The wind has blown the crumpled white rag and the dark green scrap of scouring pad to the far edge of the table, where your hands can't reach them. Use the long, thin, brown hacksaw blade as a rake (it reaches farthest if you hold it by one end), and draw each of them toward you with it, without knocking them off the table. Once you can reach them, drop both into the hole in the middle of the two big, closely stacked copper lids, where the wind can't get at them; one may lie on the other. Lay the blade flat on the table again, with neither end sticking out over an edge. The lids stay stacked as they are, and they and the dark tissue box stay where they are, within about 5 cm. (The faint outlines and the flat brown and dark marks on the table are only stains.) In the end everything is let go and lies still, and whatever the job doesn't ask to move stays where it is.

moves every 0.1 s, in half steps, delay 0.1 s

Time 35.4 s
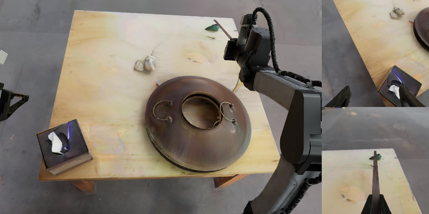C559 R575636403498534594600500503011 L424615324533567566591496459069

R514502525
R514500521
R513496519
R511496517
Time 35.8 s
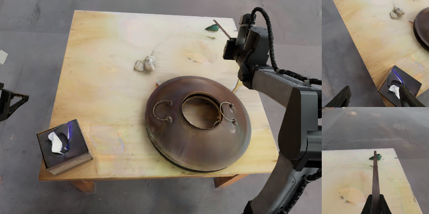C559 R575636404498534594600500503011 L424615324533567566591496459069

R511496517
R513496517
R511498513
R507498508
R506498504
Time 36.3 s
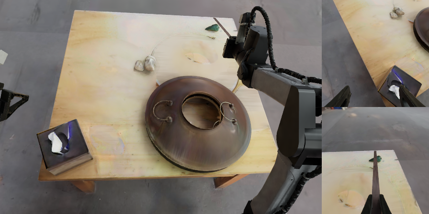C559 R575636405498532595600499502011 L424615324533567566591496459069

R506496504
R504498502
hold
hold
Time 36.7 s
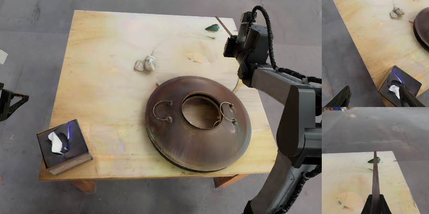C559 R576635406499532595600499501011 L424615324533567566591496459069

R500504498
R500504498
R500504498
hold
hold
R500504498
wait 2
R498504498
hold
R498504498
hold
R504512500
R508522501
R510534503
R512542503
R506546500
